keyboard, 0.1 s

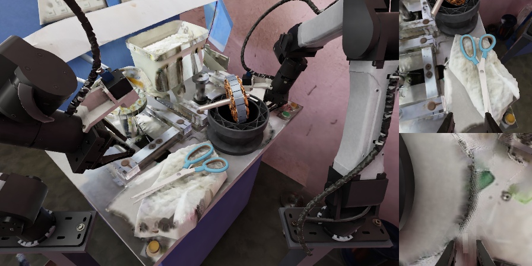R 223 489 595, -23 97 7, 31 1 95, 24. L -131 309 272, 56 72 40, 58 0 -81, 33. Camera 506, 0 71 70, 100 -1 0

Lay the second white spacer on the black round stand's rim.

-
